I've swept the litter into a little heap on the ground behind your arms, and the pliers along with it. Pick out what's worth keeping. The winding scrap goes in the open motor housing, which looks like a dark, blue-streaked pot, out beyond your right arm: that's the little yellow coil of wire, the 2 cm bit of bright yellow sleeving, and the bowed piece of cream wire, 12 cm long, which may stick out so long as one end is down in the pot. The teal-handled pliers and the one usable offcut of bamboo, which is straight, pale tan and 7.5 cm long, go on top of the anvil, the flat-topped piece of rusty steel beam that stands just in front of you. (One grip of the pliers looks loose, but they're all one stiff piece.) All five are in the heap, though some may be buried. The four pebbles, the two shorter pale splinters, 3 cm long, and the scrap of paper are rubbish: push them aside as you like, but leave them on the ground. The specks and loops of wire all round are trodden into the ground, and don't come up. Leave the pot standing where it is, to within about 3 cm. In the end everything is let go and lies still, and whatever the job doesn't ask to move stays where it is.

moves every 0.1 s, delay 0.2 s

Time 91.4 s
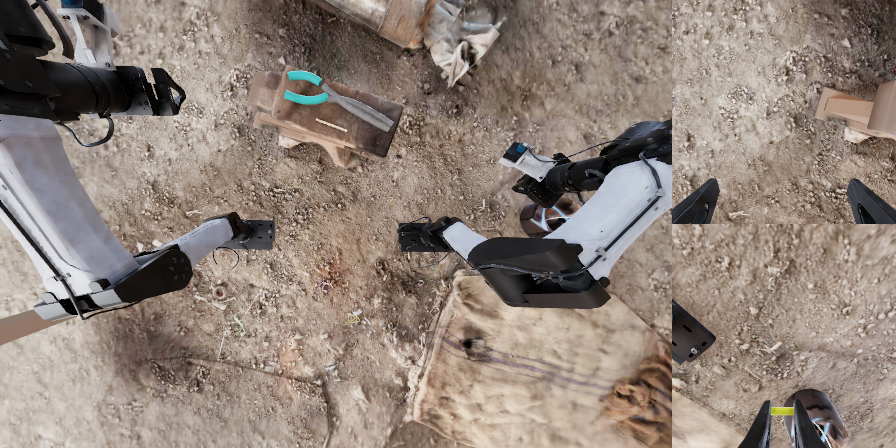C592 R620638267497600507566497575018 L418607306503589546600496501094

R544512487498510501490
R544513487498510500490
R544513487498510500490
R544513486498511500490
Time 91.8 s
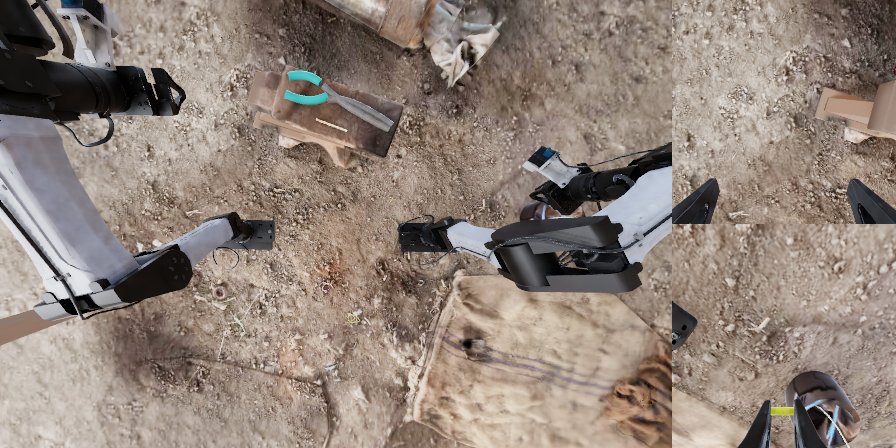C592 R631640263496600506575498567018 L418607306503589546600496501094

R544513485499511501490
R545514485499511501490
R543515485499511501490
R543516485498509501490
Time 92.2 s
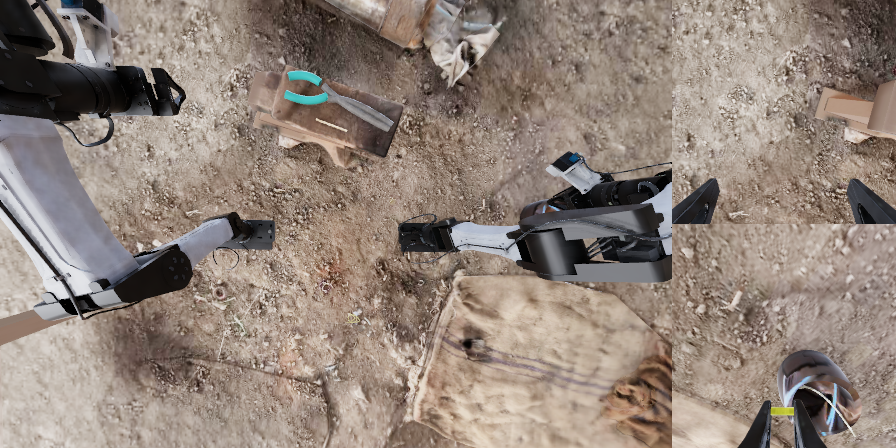C592 R647643258498600507583498555018 L418607306503589546600496501094

R542517485498507501490
R542518485498506501490
R532528488498504502490
R522535491498502502490
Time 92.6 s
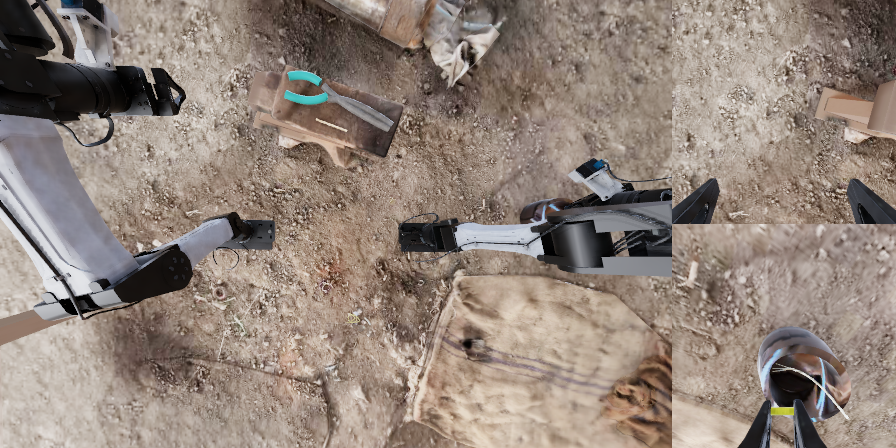C592 R661645254499600507588497547018 L418607306503589546600496501094

R513538494498500503490
R510537495499500503490
R506531495499500503490
R503529495499500503490
